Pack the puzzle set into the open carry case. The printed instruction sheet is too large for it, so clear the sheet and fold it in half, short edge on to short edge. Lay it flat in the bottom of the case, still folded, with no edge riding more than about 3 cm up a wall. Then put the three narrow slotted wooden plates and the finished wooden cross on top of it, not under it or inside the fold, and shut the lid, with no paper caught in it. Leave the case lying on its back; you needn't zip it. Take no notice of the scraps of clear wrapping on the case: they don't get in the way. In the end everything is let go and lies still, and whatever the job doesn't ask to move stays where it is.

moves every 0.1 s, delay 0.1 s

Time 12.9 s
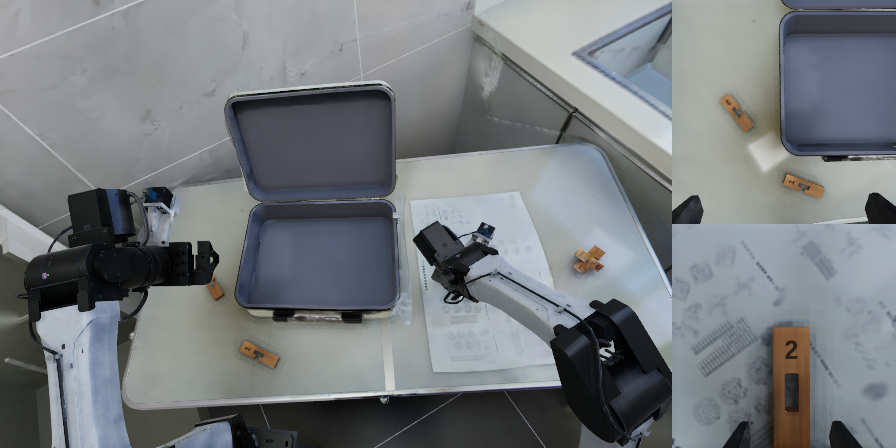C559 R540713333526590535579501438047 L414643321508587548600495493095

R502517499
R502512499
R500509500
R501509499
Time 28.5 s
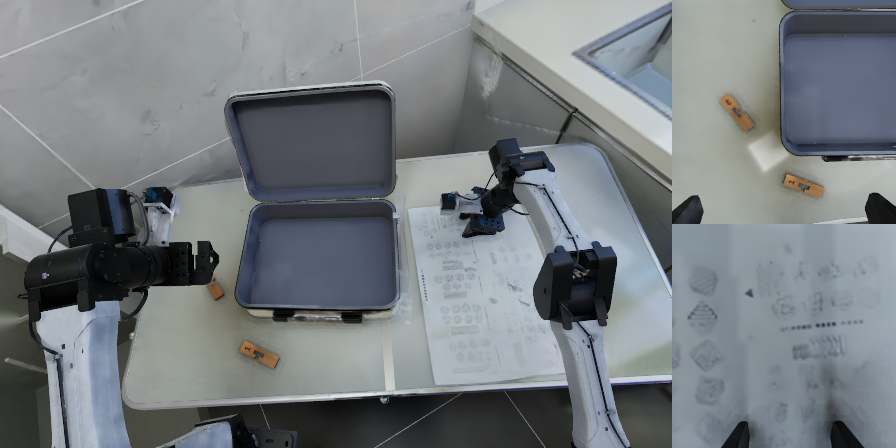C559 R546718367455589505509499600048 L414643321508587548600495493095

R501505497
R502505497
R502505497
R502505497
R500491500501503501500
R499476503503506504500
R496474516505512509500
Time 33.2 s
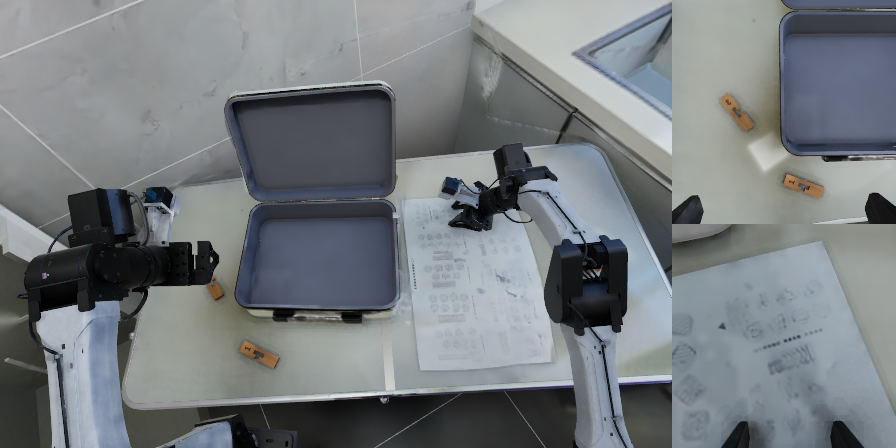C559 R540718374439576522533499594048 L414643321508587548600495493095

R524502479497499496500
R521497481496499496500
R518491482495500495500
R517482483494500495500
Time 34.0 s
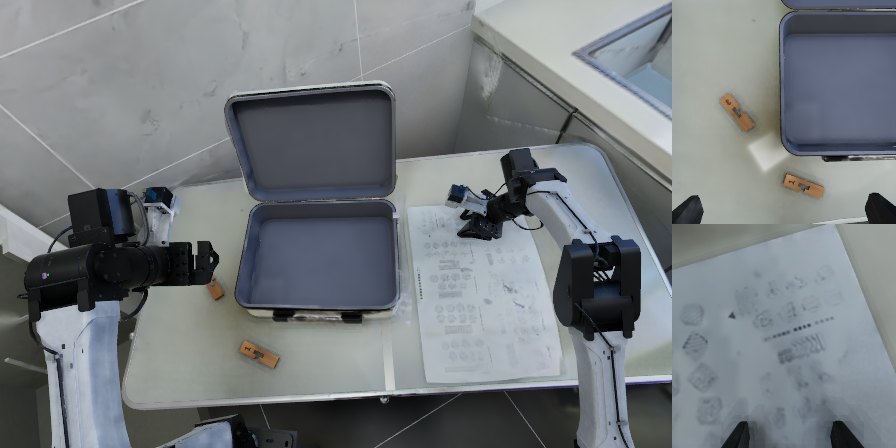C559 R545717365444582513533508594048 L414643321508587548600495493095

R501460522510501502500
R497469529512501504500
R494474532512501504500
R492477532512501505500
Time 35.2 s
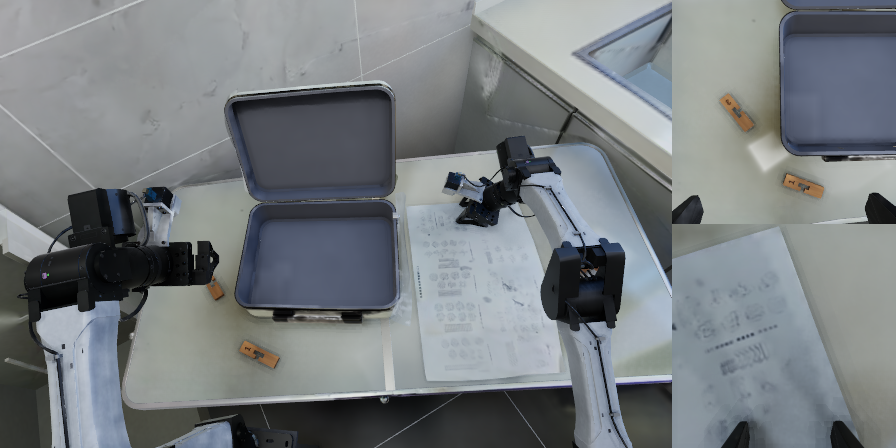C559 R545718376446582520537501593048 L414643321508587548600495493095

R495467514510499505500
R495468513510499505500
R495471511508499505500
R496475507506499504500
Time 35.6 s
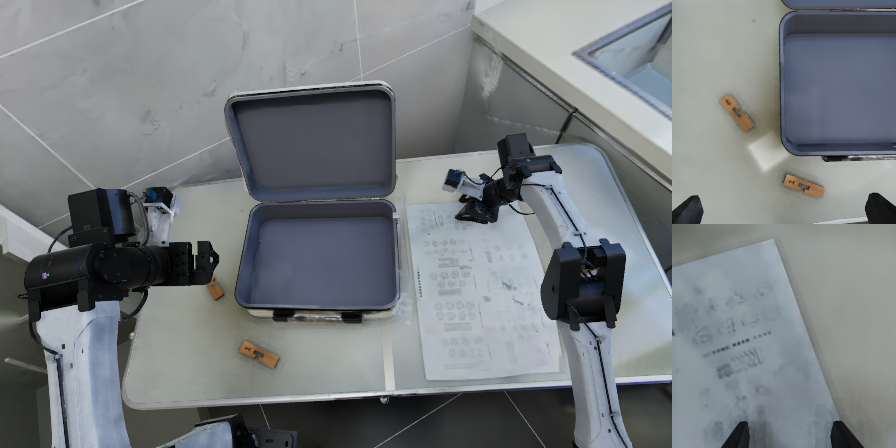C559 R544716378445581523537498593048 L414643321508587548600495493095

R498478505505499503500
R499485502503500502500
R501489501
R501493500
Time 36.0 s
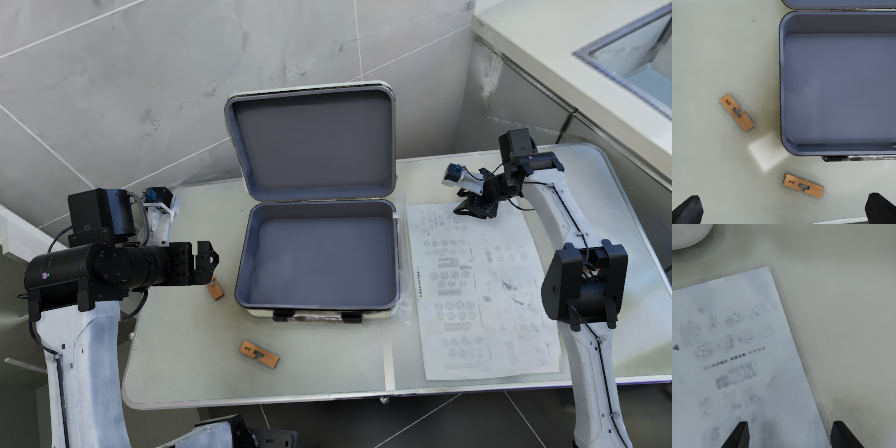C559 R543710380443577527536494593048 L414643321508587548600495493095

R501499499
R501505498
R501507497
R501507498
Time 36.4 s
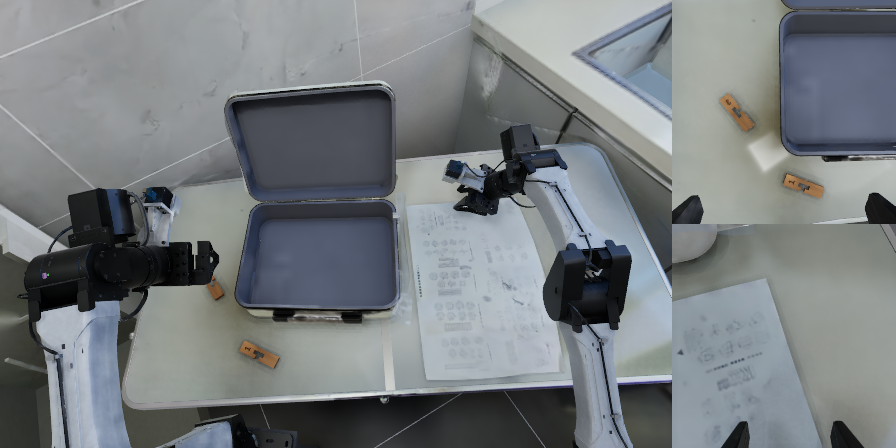C559 R543709380442577528536493593048 L414643321508587548600495493095

R501504499
hold
hold
R498502505500502501500
R495502510501504502500
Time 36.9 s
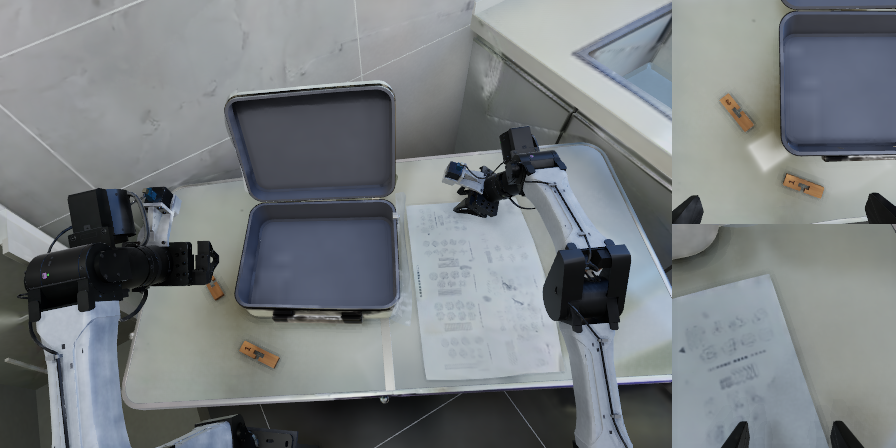C559 R543710380442577527536495593048 L414643321508587548600495493095

R494505513501504503500
R494509515501504503500
R494517511500502502500
R495530505496501502500
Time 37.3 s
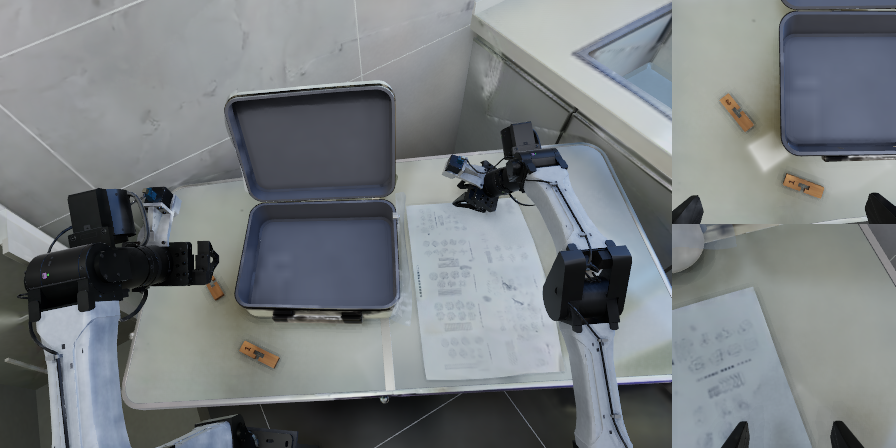C559 R543705384442575533541491591048 L414643321508587548600495493095

R496542499493500502500
R496545498492499501500
R496539498494499501500
R497532500496499501500
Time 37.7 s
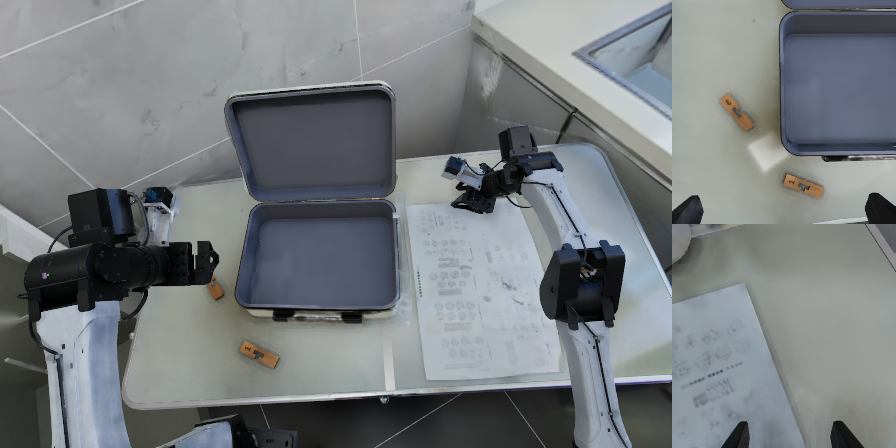C559 R543712384442575531541495591048 L414643321508587548600495493095

R497528498496499501500
R497528497496499501500
R498528497496499501500
R498528497496499501500
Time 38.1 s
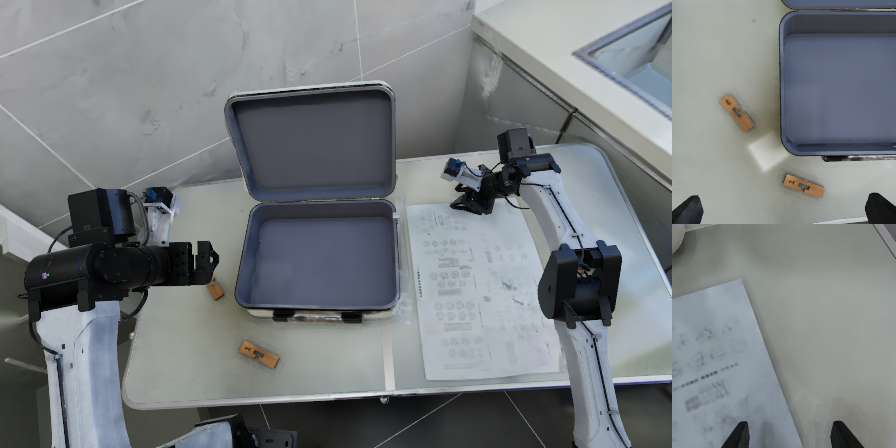C559 R542713385441575531541495591048 L414643321508587548600495493095

R498528496496499500500
R498529495495500500500
R498529495495500500500
R498525496495500500500
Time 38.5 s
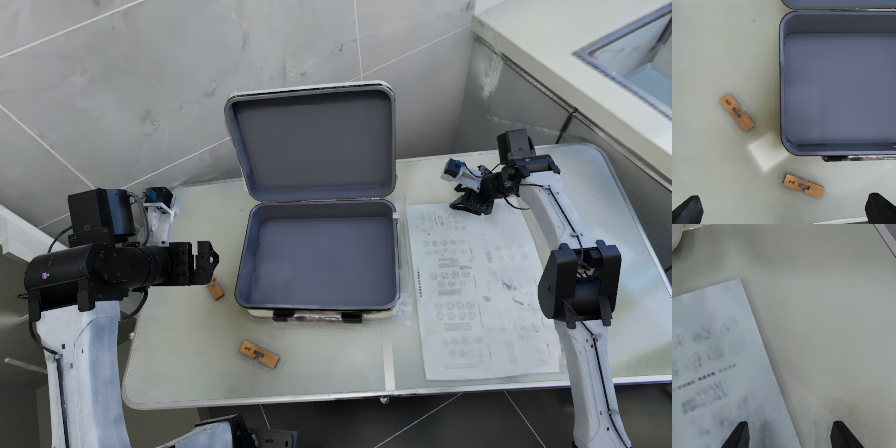C559 R542715384441575530541496591048 L414643321508587548600495493095

R498520497497499500500
R498515497
R498507498
R499507499
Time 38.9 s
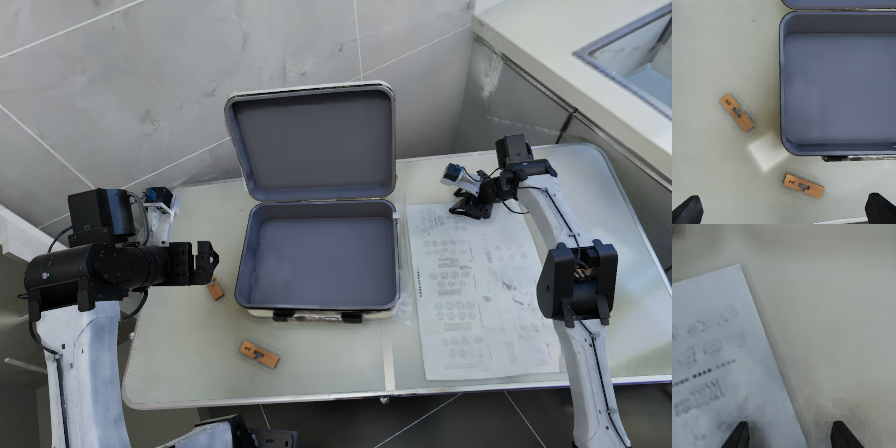C559 R542718384440575529541498591048 L414643321508587548600495493095

R499507498
R499507499
R499507498
R500506498
R500506498
R500506498
R500506498
R500506498
R500506498
R500506498
R500505499
R500505499
R500505499
R500504498499500499460
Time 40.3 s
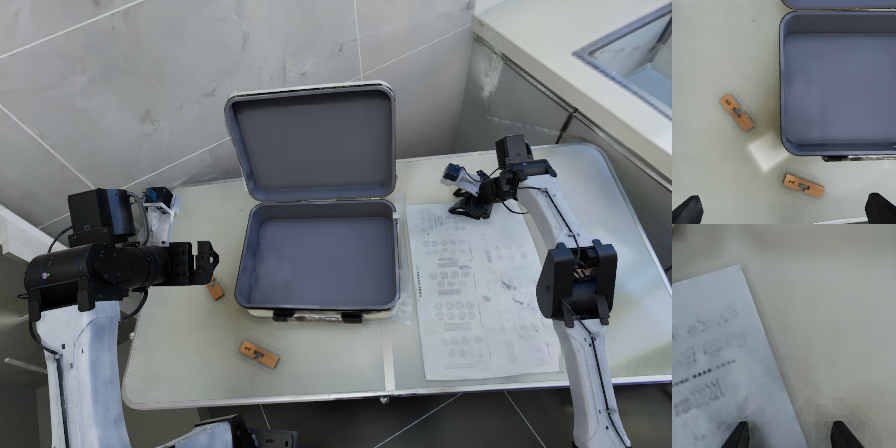C559 R542718384440575529541498591048 L414643321508587548600495493095

R500502498498500499460
R502502499499501498471
R503502496497501498488
R503502495497501498490
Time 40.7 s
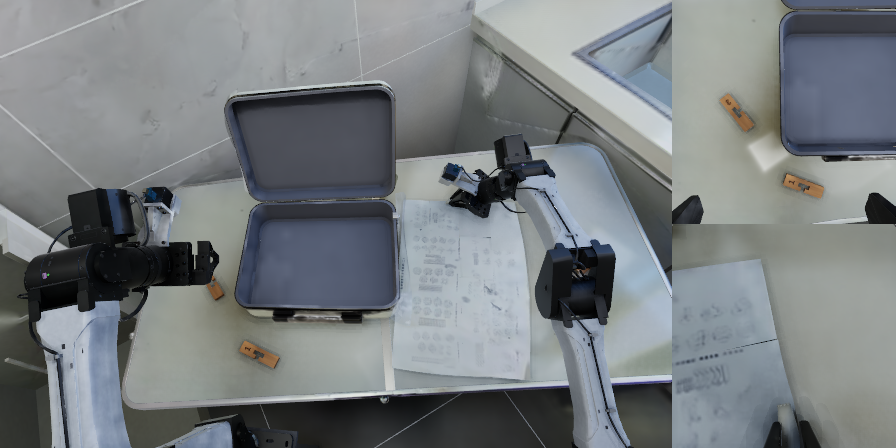C559 R541718385439574530540496592011 L414643321508587548600495493095

R503502495496501499490
R503494496509490496490
R502486498521478494490
R502483497527471493490
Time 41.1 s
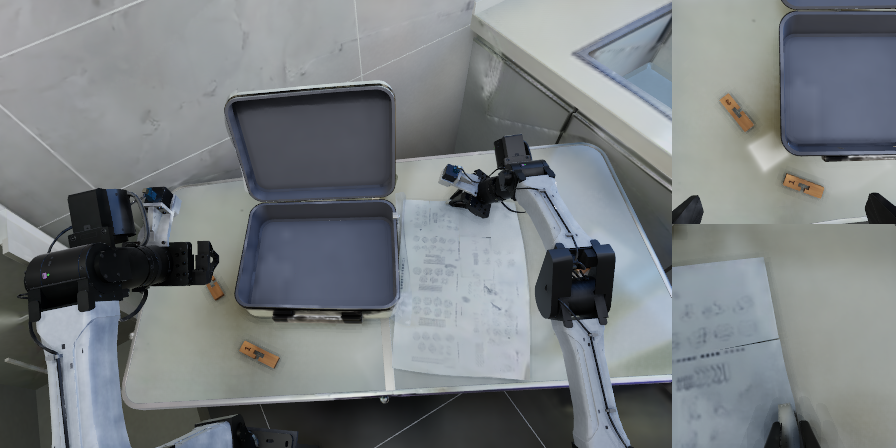C559 R541718385439573530535491593011 L414643321508587548600495493095

R502481497529469493491
R503483496522477495492
R504484496515484497493
R506485496509491498493
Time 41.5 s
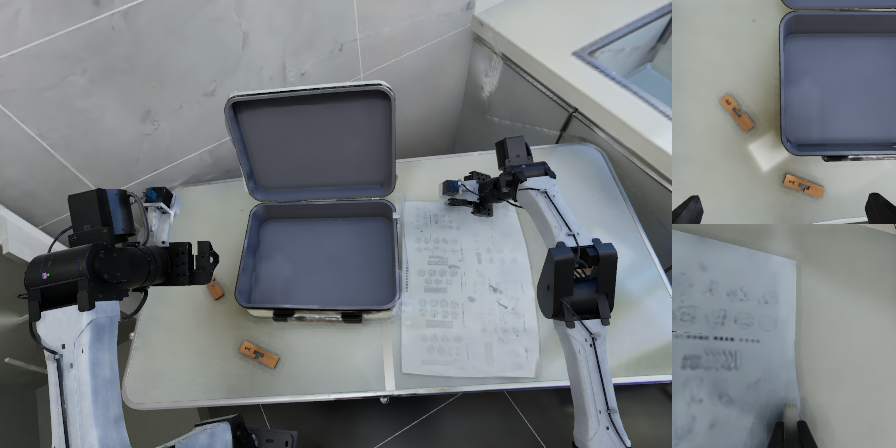C559 R541718385436570530510468594009 L414643321508587548600495493095

R506485497505495498493
R507485496503498499493
R507485496
R507485496
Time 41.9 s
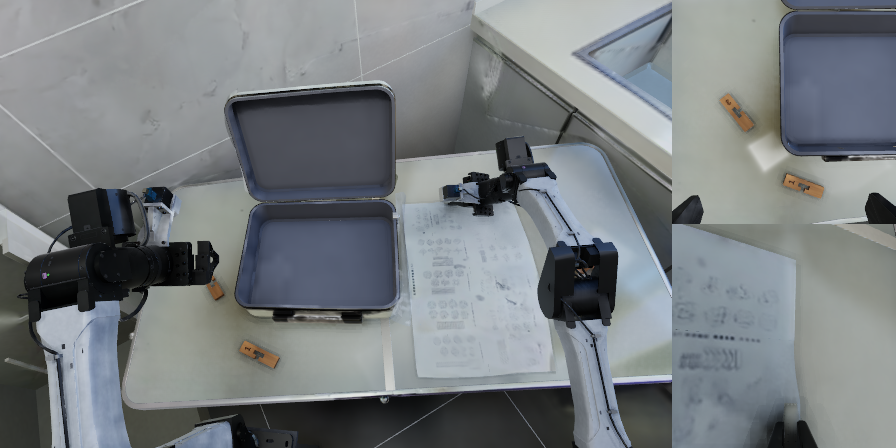C559 R540718385434569531504462593009 L414643321508587548600495493095

R507486497
R506486497
R505487498
R503487501
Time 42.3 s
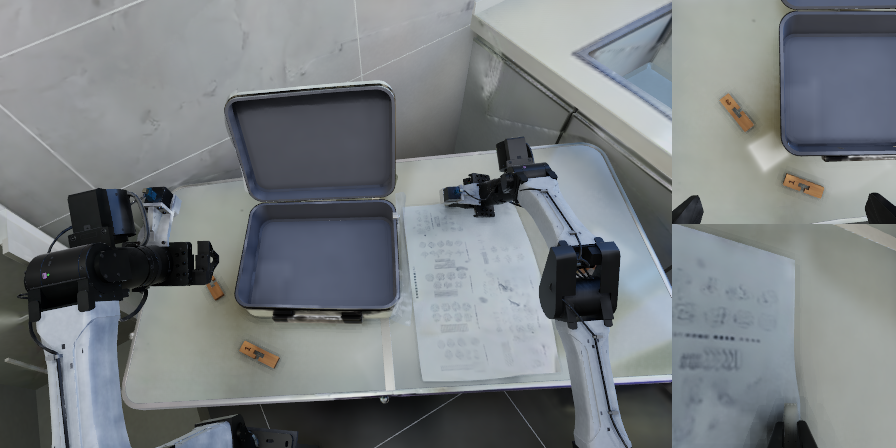C559 R541718382435571528502465594008 L414643321508587548600495493095

R501488504
R500488507503500501493
R500488507504500501493
R500489508504500501493
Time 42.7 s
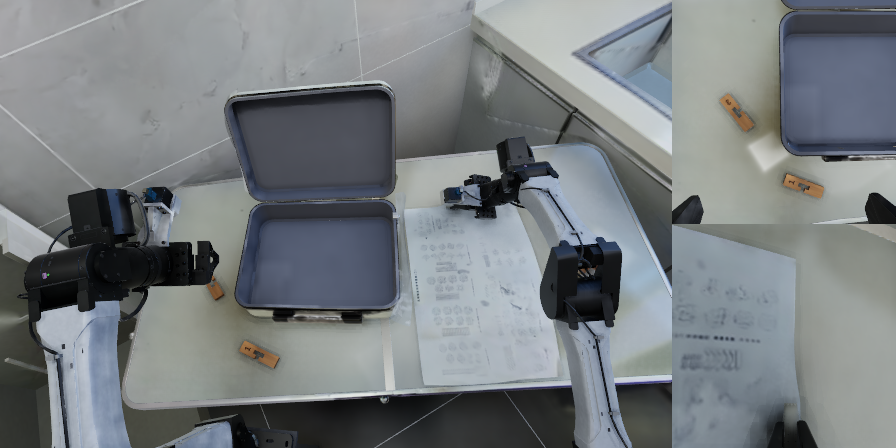C559 R541717381436572527502467594008 L414643321508587548600495493095

R499493507504500502493
R499493507504500502493
R499494507504500502493
R499494506503500502493
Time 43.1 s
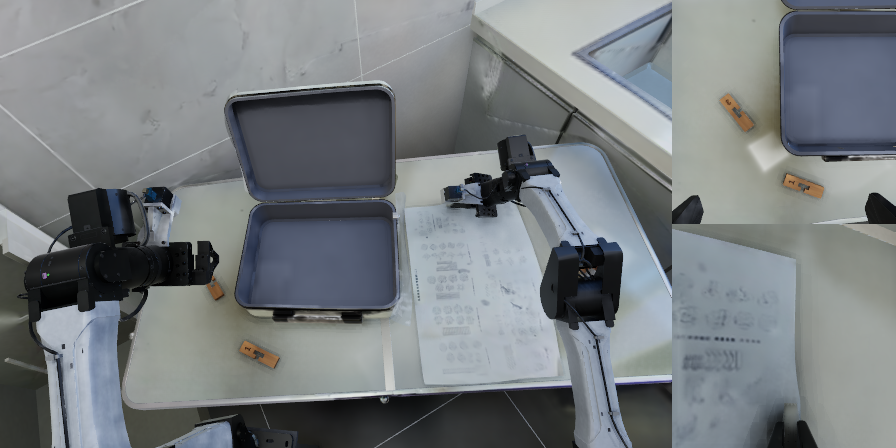C559 R542716382436572528502465594008 L414643321508587548600495493095

R498495504
R498496502
R498499500
R498500499
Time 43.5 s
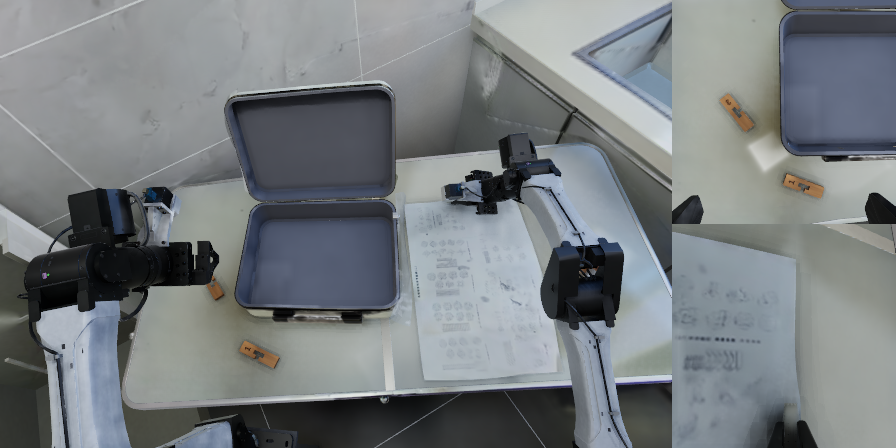C559 R542715383436570530502463593008 L414643321508587548600495493095

R499500498
R499501499
hold
hold
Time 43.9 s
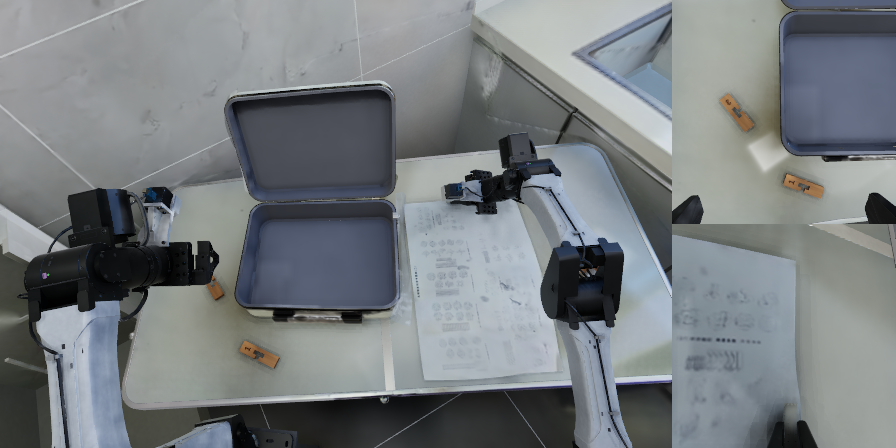C559 R541714383435570530502463593009 L414643321508587548600495493095

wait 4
R498493511509500500493
R496484522519500501493
R497476514517500501493
R497465504512499500493
R498447493507500500493
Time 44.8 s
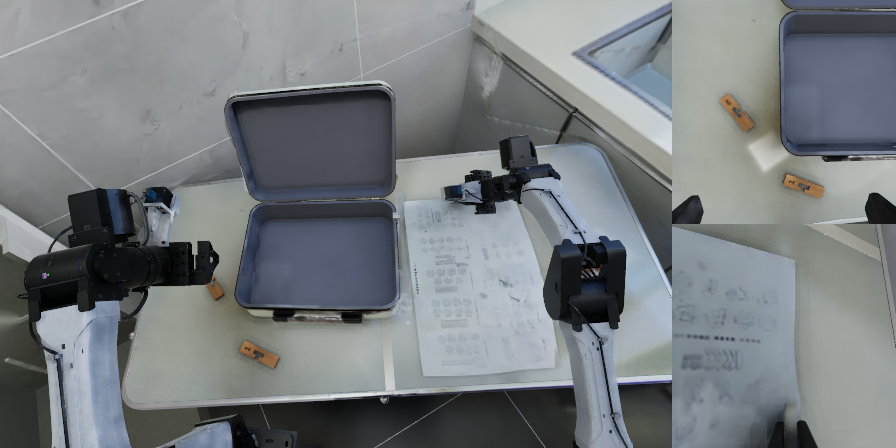C559 R541714385435567535502455589009 L414643321508587548600495493095

R499437483504500500493
R500434471
R501435463498500499493
R502440451495500499493
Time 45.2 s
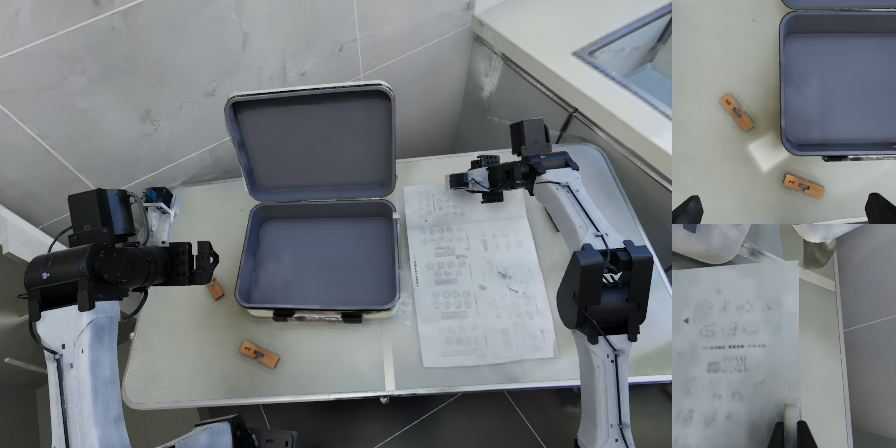C559 R541694382434564540503449586009 L414643321508587548600495493095

R503445443492500499493
R503455431489500499493
R503460427488500499493
R503473421488500498493
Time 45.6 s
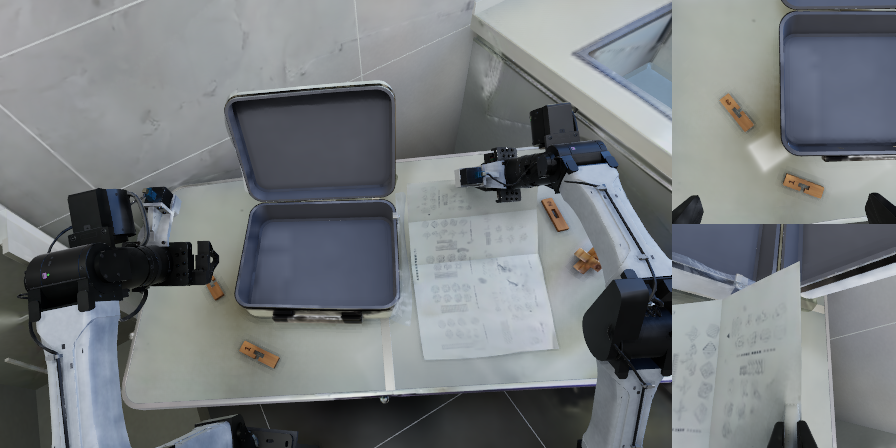C559 R542673366434565539503451587009 L414643321508587548600495493095

R504480421489500499493
R504493420491500499493
R503501421493500499493
R503513423496500499493
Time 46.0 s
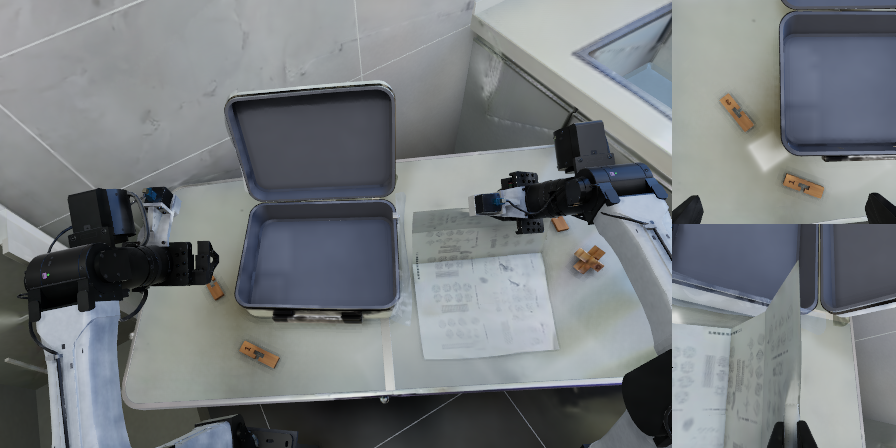C559 R543663337435568534503458591009 L414643321508587548600495493095

R502521427499500499493
R501533434502499499493
R501540441504499499493
R501551450505500499493
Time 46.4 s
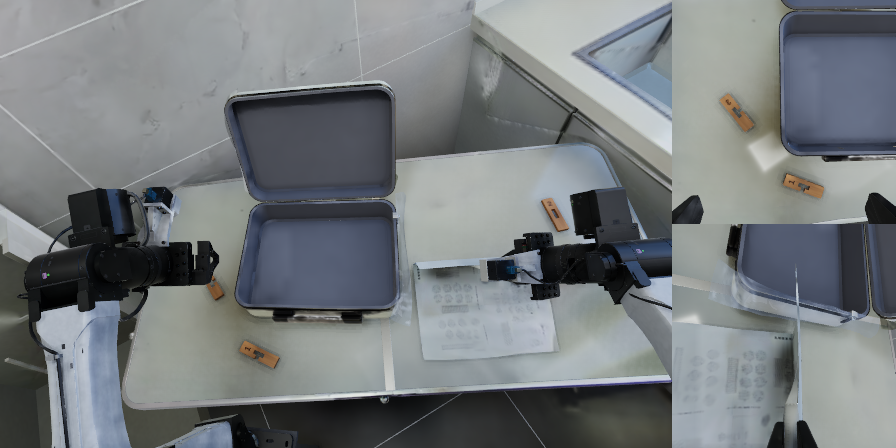C559 R543669314434568532503460592009 L414643321508587548600495493095

R501557456506500500493
R500560466506500499493
R500559474506500499493
R500551486507500499493
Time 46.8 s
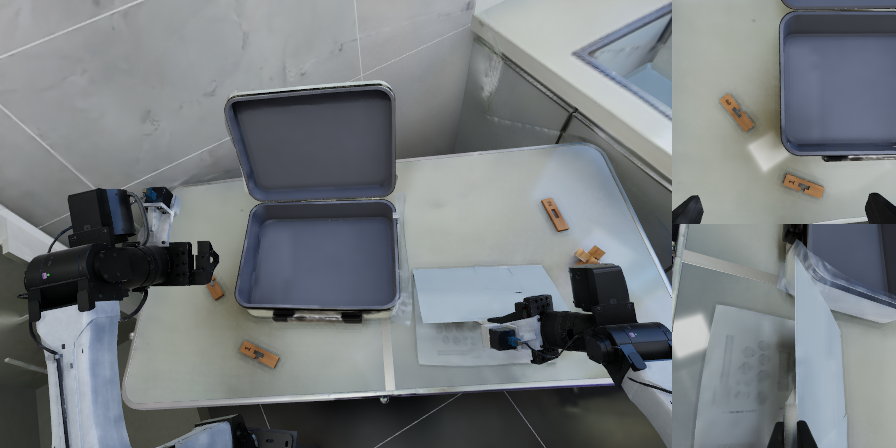C559 R543688296434567533503458591009 L414643321508587548600495493095

R500547493507500499493
R501545491504500498493
R502547485500500498493
R501534489
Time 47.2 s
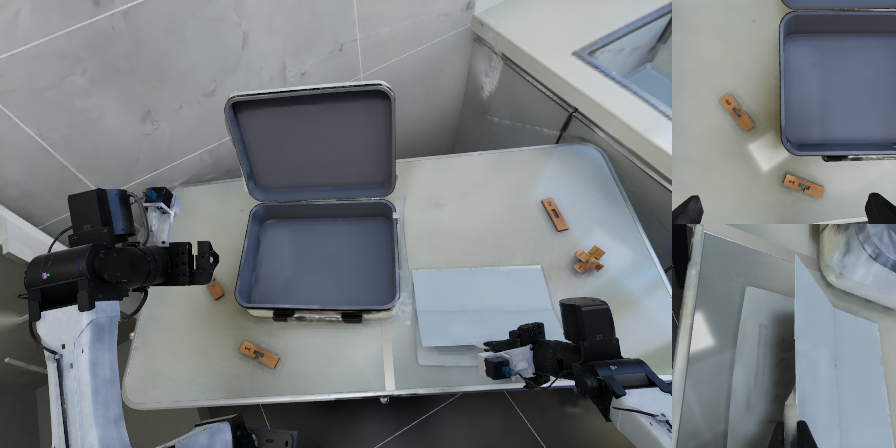C559 R543705289434567534503457590009 L414643321508587548600495493095

R501520495
R500508502
R501507501
R501509498
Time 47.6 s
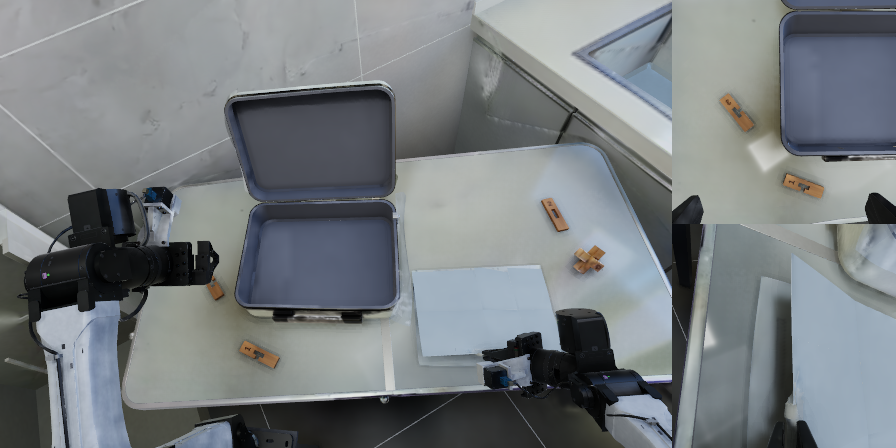C559 R543708289434566534503456590009 L414643321508587548600495493095

R501509497
R501509497498500498493
R502507497
R501504498
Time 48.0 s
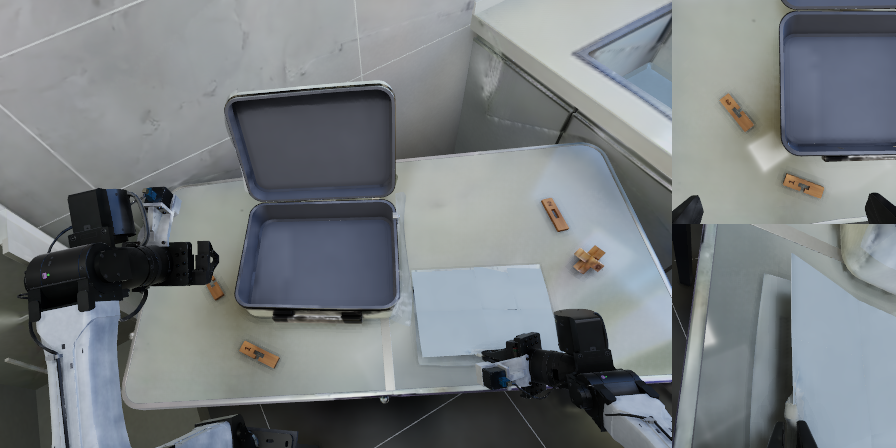C559 R543710288434567534502457590009 L414643321508587548600495493095

R501502499
hold
hold
hold
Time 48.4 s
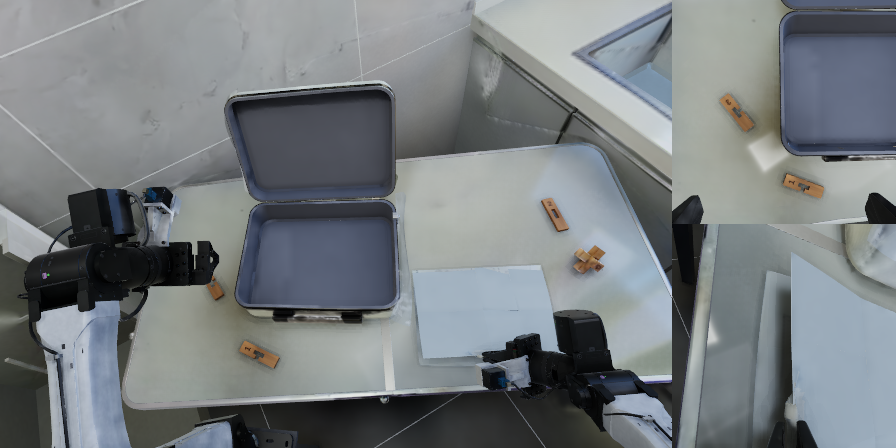C559 R543710288435568534502457590009 L414643321508587548600495493095

R500500500500500500521 L513503499502504500500
R500500500500500500521 L526506498504508500500
R500500500500500500516 L546514495505515500494
L557517493506518499494
R509489490491500498500 L565522493506520499492
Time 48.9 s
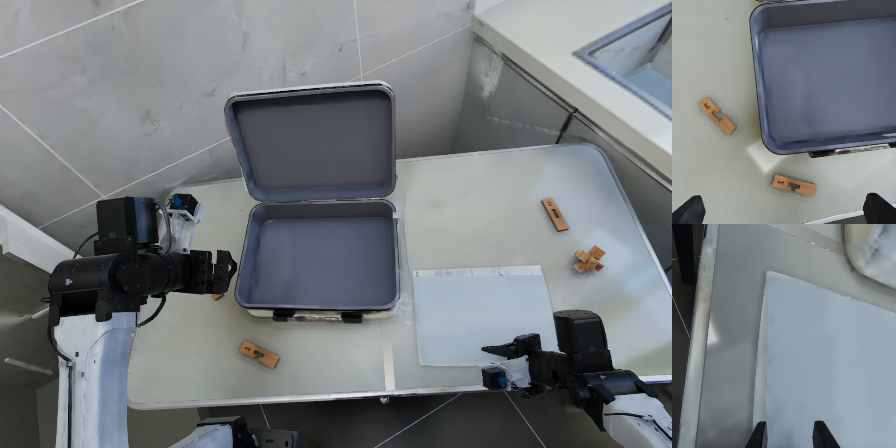C559 R543710288435568534502457590028 L425647319514587547598495480091

R519478480483499496500 L569525495506520498495
R534462493480508497500 L571528496506520498492
R544453505481517498500 L571528497506520497495
R556462514480530500505 L571527497506520497493
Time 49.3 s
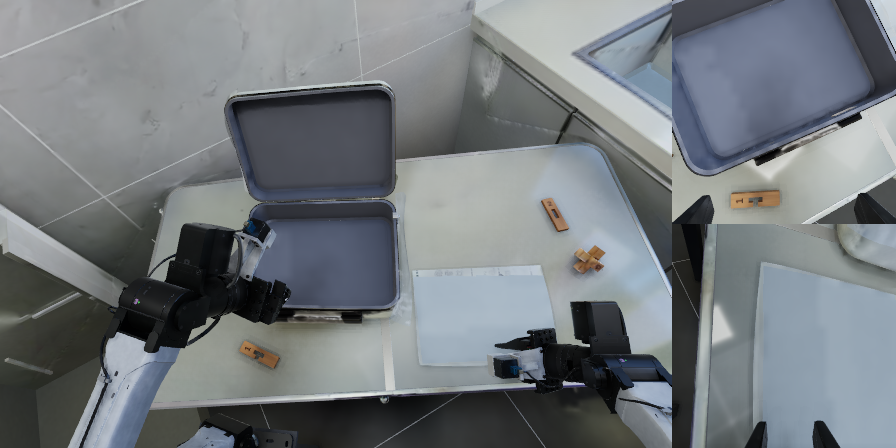C559 R550702290439573531508467594028 L449658312528587541588494452081

R563472520479539500505 L572526498506520497495
R569480522478545501506 L574527498506520496493
R570480525478548501500 L576530498505521497495
R572480527479549501506 L576532496505522497493
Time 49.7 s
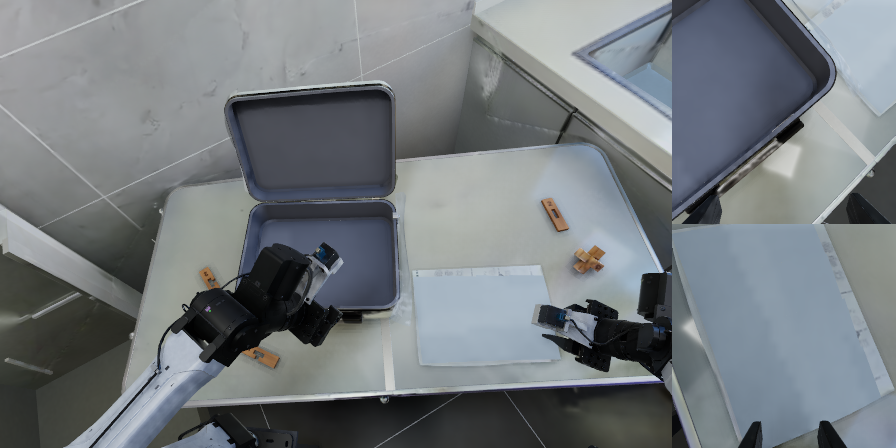C559 R572692299454579542546481587034 L472669306540586532571493430072

R572480527479550501500 L577531495505523496495
R573481526478551501505 L577532494505523496493
R574481525478552501500 L578532492505525496495
R571482522479552501505 L579533490504526496493
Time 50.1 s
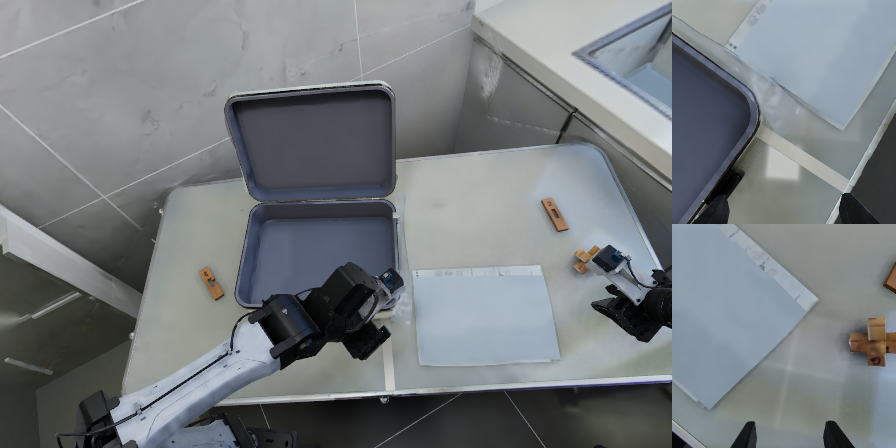C559 R598684311478587544586496552041 L498683301546586521549495413062

R569484518479551501500 L579531488503527495495
R555480517486539500500 L581527489503528494493
R544476517493528499500 L583522488503529493495
R524482507496517499500 L577520488503527493493
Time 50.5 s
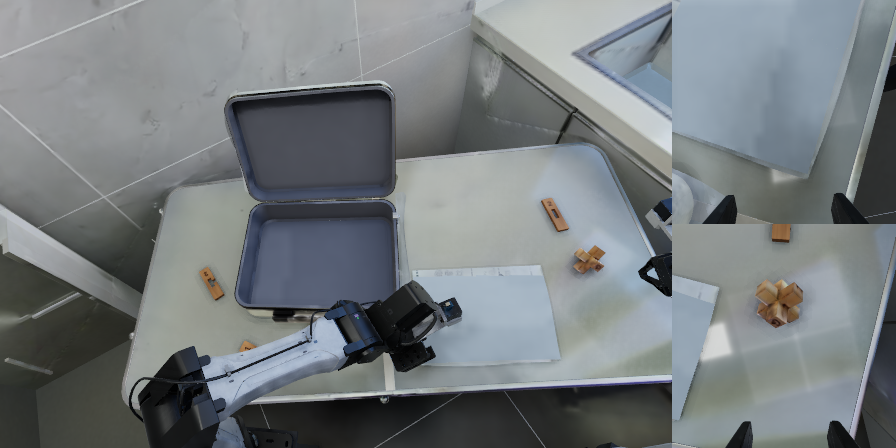C559 R616679319494592538599500517044 L517696296548587508528494404055

R512489499497510500500 L570520487502526494500
R504497494497506501500 L555510490502520494500
R503499495497503501500 L545500495503514494500
R504498497 L528494497502509494500
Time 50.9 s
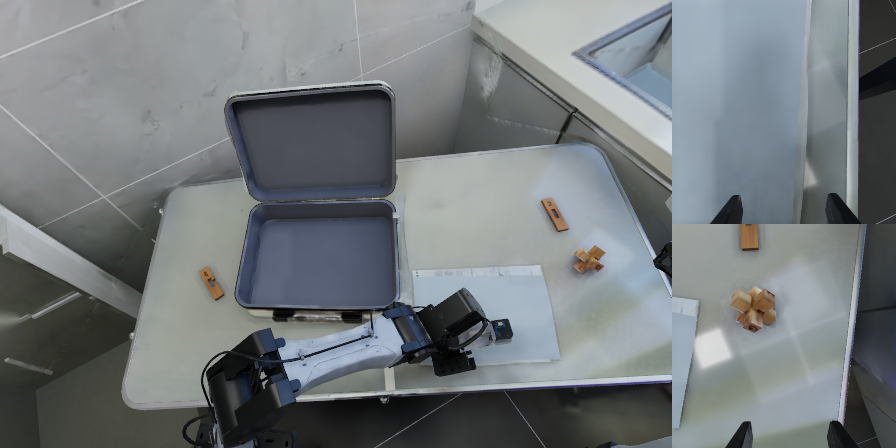C559 R619676320498593537600499507044 L536704291551586498506494400050

R504498498 L517493498501506495500
R504498499 L509497498500504497500
R502498499 L507499497500503498500
L507499498
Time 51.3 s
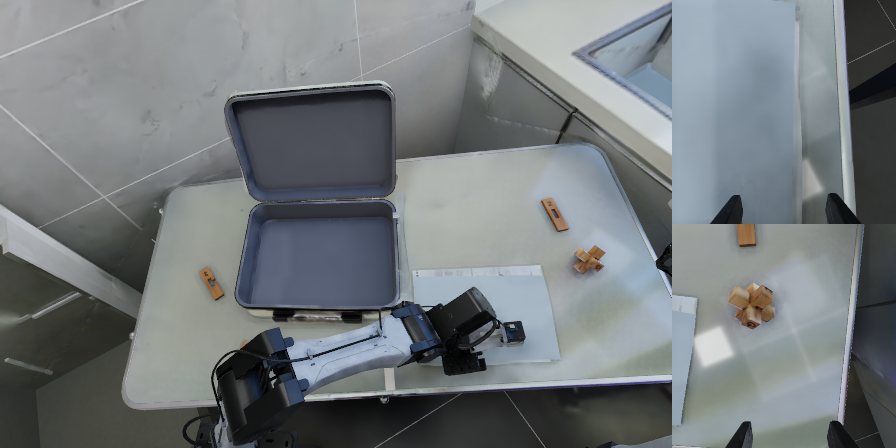C559 R620676319498593535600500506044 L540703291554584497501496400050

L506500498
L506500498
L505500499
L504500499
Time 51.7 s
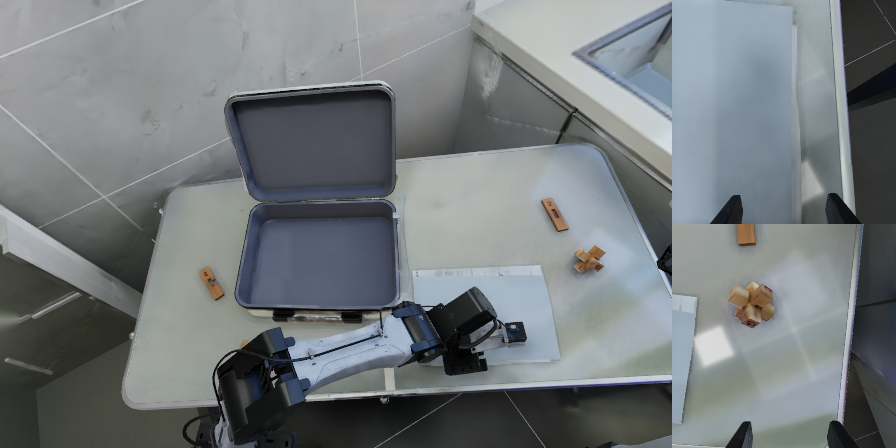C559 R620676319498594535600500506044 L541703291555584496499496400050

L502499499
hold
hold
hold
